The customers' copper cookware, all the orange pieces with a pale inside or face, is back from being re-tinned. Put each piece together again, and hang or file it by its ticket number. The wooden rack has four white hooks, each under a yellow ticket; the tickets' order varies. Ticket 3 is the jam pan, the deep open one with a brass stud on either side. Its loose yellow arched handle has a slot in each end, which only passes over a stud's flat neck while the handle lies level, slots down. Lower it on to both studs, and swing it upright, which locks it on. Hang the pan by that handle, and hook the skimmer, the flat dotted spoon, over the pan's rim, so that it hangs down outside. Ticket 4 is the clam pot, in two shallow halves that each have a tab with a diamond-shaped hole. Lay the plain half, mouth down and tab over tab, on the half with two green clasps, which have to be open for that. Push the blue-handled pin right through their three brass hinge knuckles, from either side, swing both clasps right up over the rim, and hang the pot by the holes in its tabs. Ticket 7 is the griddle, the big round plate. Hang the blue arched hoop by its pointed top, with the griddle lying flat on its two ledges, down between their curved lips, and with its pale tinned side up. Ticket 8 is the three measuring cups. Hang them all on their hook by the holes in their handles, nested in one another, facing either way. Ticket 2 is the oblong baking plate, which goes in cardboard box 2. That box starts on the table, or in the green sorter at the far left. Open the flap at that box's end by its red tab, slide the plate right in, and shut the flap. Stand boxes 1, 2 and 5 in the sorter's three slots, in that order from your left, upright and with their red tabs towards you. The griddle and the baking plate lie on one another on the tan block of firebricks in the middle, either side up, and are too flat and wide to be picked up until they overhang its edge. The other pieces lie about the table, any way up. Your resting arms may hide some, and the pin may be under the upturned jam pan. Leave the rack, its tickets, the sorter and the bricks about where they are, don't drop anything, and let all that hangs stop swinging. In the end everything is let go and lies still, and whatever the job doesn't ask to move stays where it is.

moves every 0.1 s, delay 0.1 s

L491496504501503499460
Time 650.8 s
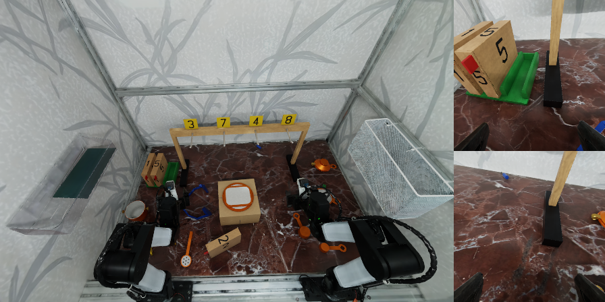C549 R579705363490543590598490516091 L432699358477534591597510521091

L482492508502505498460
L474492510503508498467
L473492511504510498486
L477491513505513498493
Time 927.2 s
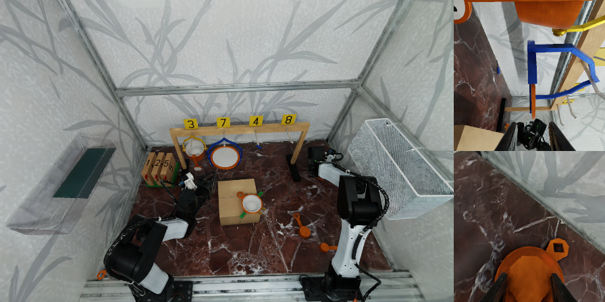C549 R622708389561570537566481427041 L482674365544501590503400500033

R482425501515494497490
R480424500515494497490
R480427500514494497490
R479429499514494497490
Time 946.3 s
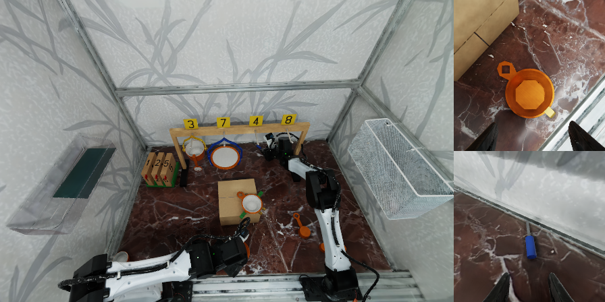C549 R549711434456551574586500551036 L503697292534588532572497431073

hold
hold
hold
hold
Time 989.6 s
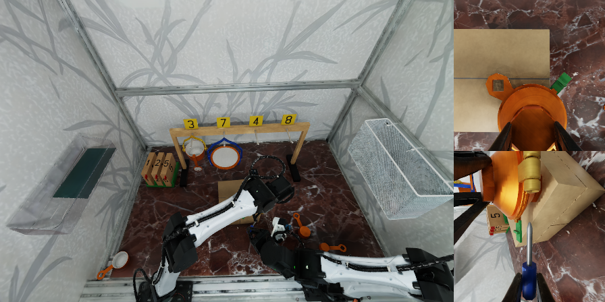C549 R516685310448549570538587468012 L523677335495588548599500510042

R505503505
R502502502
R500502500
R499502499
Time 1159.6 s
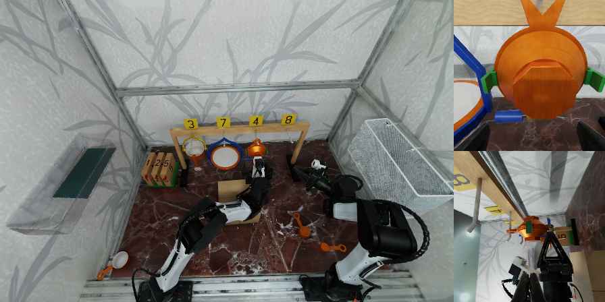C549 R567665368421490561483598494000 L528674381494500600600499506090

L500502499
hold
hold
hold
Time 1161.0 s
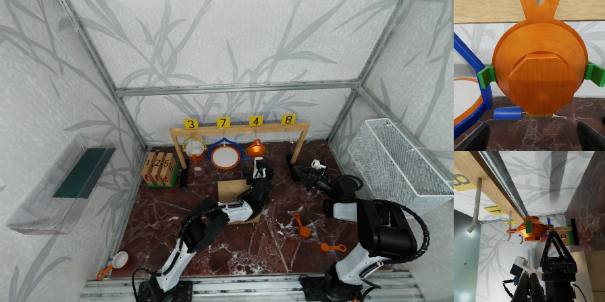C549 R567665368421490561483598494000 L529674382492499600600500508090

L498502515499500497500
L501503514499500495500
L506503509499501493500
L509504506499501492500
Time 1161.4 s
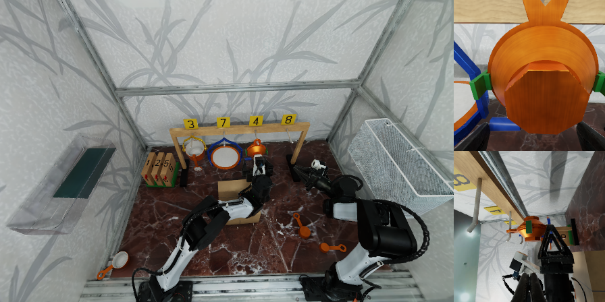C549 R567665368421490561483598494000 L529674385491498600599496509090

L509505503498501492500
L507505502498501493500
L506505501498501493500
L508505500498501492500
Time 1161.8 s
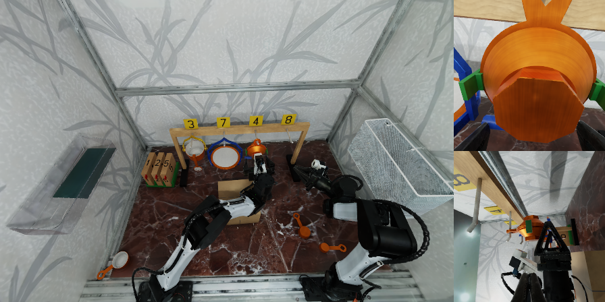C549 R567665368421490561483598494000 L531673387491498600599488509090

L510506500498501491500
L508506500498501493500
L504506500498501496500
L501506501
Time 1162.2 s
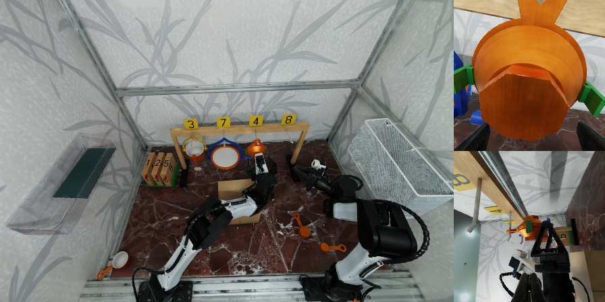C549 R567665368421490561483598494000 L533674386492499600598481508090

L500505501
L500505501
L500505501
L500504501
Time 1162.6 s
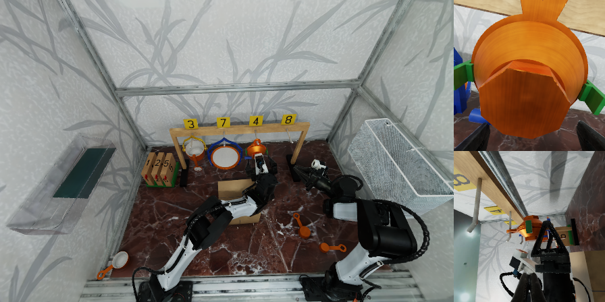C549 R567665368421490561483598494000 L533674386492500600598480508090

L500502501
hold
hold
hold
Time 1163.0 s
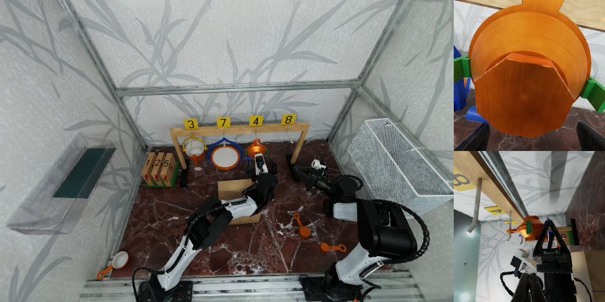C549 R567665368421490561483598494000 L533675386492501600598481508090

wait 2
L500500493
L500501488
L499501487
L499499485
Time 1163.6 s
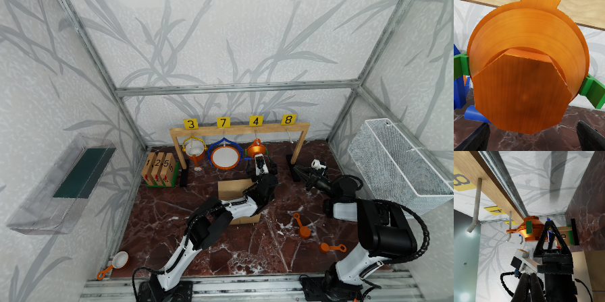C549 R567665368421490561483598494000 L534677385492502600598482508090

L498494486
L496489486502499498500
L496486486503499497500
L496483486503499497500
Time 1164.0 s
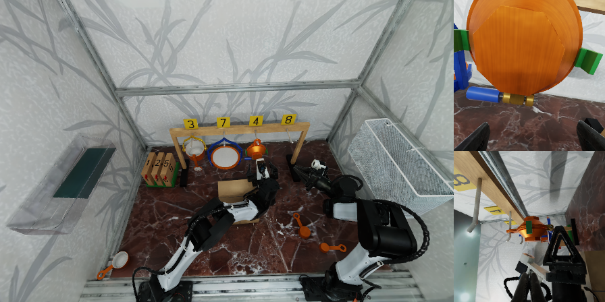C549 R567665368421490561483598494000 L535680382492503600598484508090

L495480486503499496500
L495478488503499496500
L494476491503499496500
L495476494504499496500
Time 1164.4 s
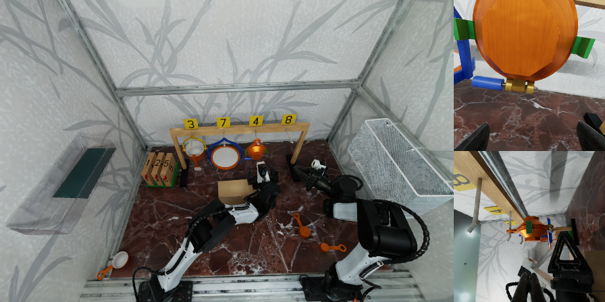C549 R567665368421490561483598494000 L535681380492503600598484508090

L494477495503499496500
L495479495503500496500
L495480495503500497500
L496481496503500497500
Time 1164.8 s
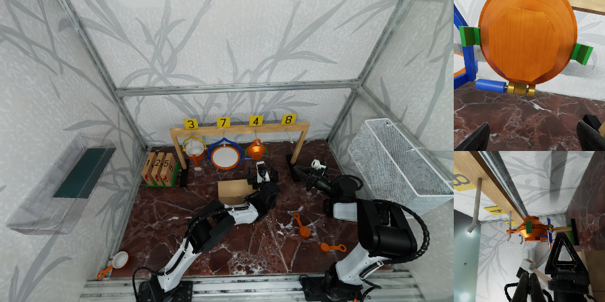C549 R567665368421490561483598494000 L534679379492502600598483508090

L498486497502500498500
L500495498
L501503499
L500505500
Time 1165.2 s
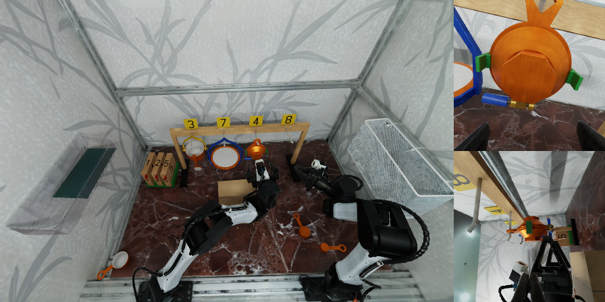C549 R567665368421490561483598494000 L534674378492500600598479508090

L500505500
L500504501
L500503501
L500503501
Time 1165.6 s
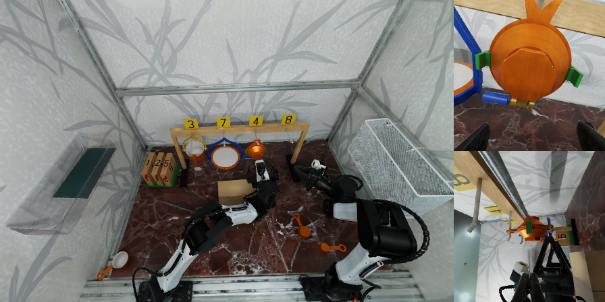C549 R567665368421490561483598494000 L534674378492500600598480508090

L501503501
L500503501
L500502501
L500502501
L495499506500502506500
L489496511500504512500
L483499513500507517500
L477497515501508517500
R489495510503497500500 L483489511503507511500
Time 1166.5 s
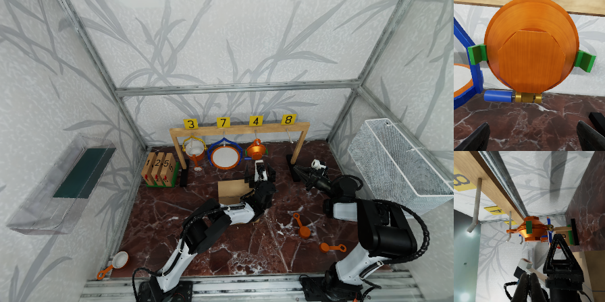C549 R567665368421490561483598494000 L529679381496503600600497504090

R479490520505495499500 L494484505504506504500
R481490520505495499500 L503482500504505499500
R476492523506495499500 L504483499504504498500
R475496526506495499500 L503484499504502497500
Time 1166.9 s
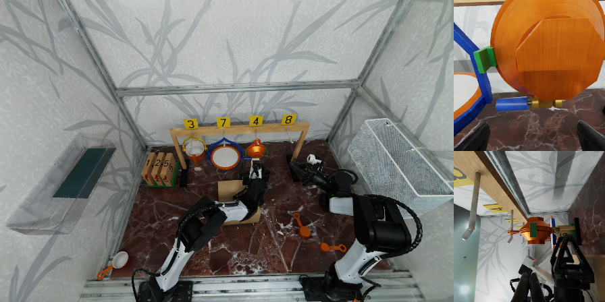C549 R562662372418488556484599498000 L526679383499503600600503501090

R480499522505496499500 L502485499503502497500
R478497523506496499500 L501487499503501497500
R480495522507497499500 L500490499502501497500
R480494523507497499500 L500496500
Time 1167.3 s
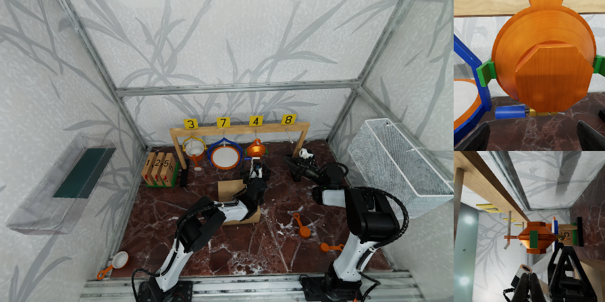C549 R555661379415485550484599502000 L527675382500500600600501500090

R480498519505497499500
R482501515504498499500 L500504500
R483503513503499499500 L500504500
R487504510 L500504500
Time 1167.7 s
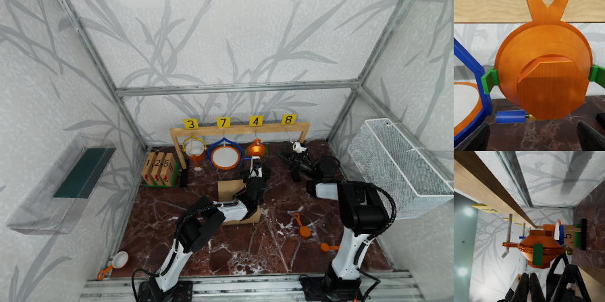C549 R549660384412484545485599507000 L527674382501499600600500499090

R489504508 L500503500
R490503508 L500503500
R489503508 L500503500
R488504508 L500503500
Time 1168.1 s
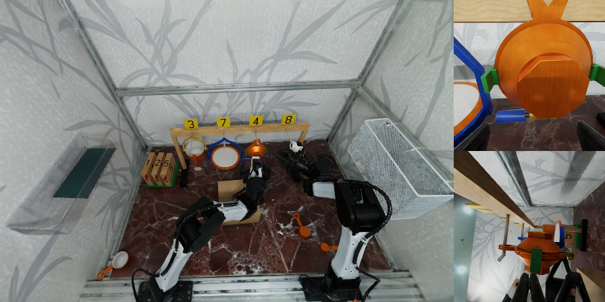C549 R547660385412483545485599507000 L527674382501499600600500499090

R488504507 L500502501
R489504507 L500502500
R491503507 L500502500
R494503507 L500502500
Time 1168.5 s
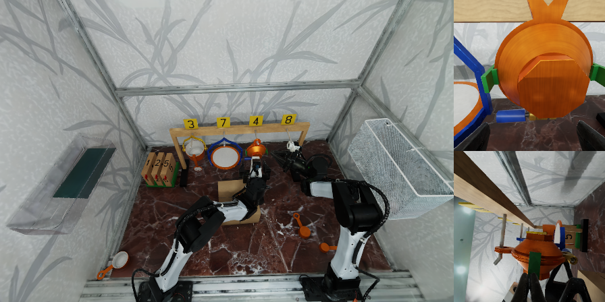C549 R544660385412484545485599507000 L527674382501499600600500499090

R496503506 L500502501
R497504505 L500502500
R496504505 L500502500
R496504505
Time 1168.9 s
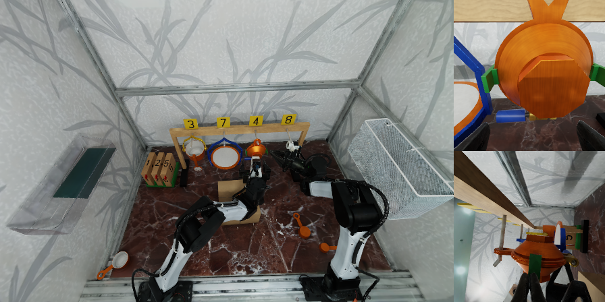C549 R544660386412483545485599507000 L527674382501499600600500499090

R497503504 L500502500
R498502502 L500502500
L500502500
L500502501
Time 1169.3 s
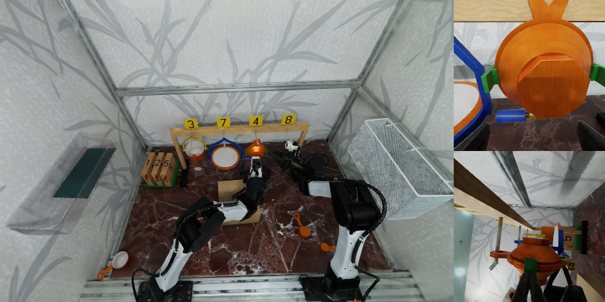C549 R543661386413484546485599507000 L527674382501499600600500499090

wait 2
L501501504
L501501508
L503501511
L504500514
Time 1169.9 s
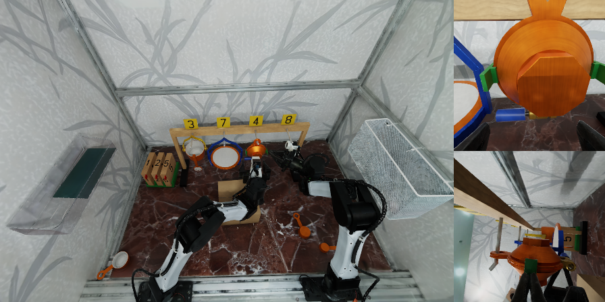C549 R543661387413484546485599507000 L527675383501500600600500499090

L503501513
L501503510
L500503507
L504503505
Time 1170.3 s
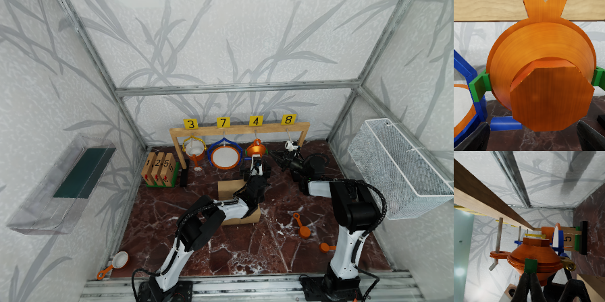C549 R543661387413484546485599507000 L527674385501500600600500499090

L507502505
L508502503
L509502502
L511501501
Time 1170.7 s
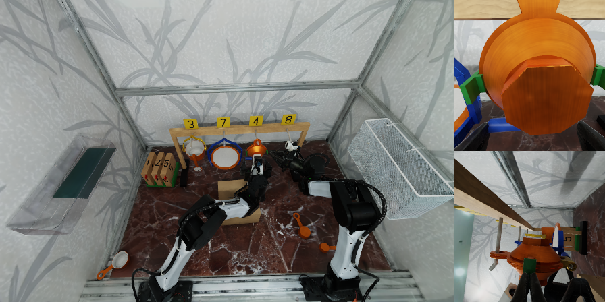C549 R543661387413484546485599507000 L529675386501500600600500499090

L509501501
L506502500
L504502498
L504502499
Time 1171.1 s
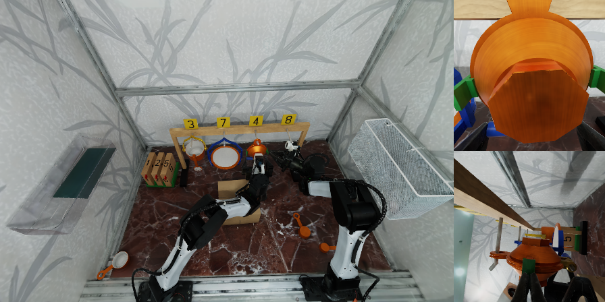C549 R543661387413484546485599507000 L530675386501500600600500499090

L504502499
L504502499
L503502499
L502501499
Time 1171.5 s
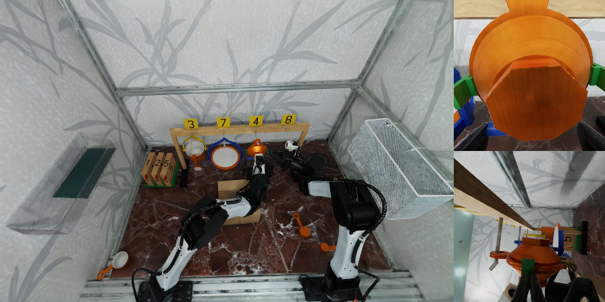C549 R543661387413484546485599507000 L530675386500500600600500500090

L502500499
L502499499
hold
hold
